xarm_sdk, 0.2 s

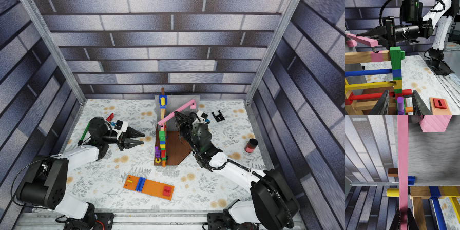R 376 -72 282, 88 47 1, 0 1 -100, 10. L 281 82 229, -8 -100 -1, -100 8 -5, 33. Camera -122 -53 875, 64 0 -77, 0 -100 0
right.set_servo_cartesian([376.5, -72.0, 282.0, -89.6, 0.2, -62.1])
right.set_gripper_position(87)
left.set_servo_cartesian([281.4, 81.9, 228.6, -98.5, -86.9, -175.9])
left.set_gripper_position(302)

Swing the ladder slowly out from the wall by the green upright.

right.set_servo_cartesian([376.2, -74.4, 283.9, -89.4, 0.7, -61.8])
right.set_gripper_position(0)
left.set_servo_cartesian([284.9, 78.9, 229.5, -136.7, -89.0, -135.3])
left.set_gripper_position(301)
